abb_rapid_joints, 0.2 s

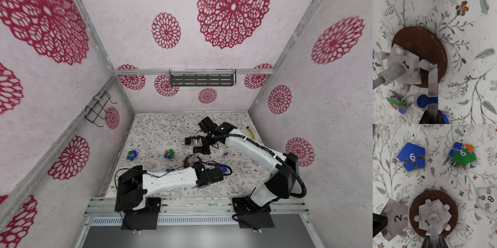R joints 41 98 90 -61 -26 -48, 240 10 195, -5 54 -84, 100 8 -1, 10. L joints -76 99 74 -61 -25 10, 148 8 111, 45 4 -89, -89 -8 -45, 9. Camera -56 59 799, 64 0 -77, 0 -100 0
T_ROB_R: MoveAbsJ [41.0,97.9,89.9,-60.8,-26.4,-47.8], vmax, fine, tool0;
T_ROB_R: g_MoveTo 9.5;
T_ROB_L: MoveAbsJ [-76.1,98.6,73.9,-60.9,-25.3,9.6], vmax, fine, tool0;
T_ROB_L: g_MoveTo 8.5;

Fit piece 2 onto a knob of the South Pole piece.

T_ROB_R: MoveAbsJ [41.0,99.3,89.7,-62.9,-25.3,-47.6], vmax, fine, tool0;
T_ROB_R: g_MoveTo 0.0;
T_ROB_L: MoveAbsJ [-74.7,100.4,73.8,-58.7,-25.0,10.5], vmax, fine, tool0;
T_ROB_L: g_MoveTo 0.0;
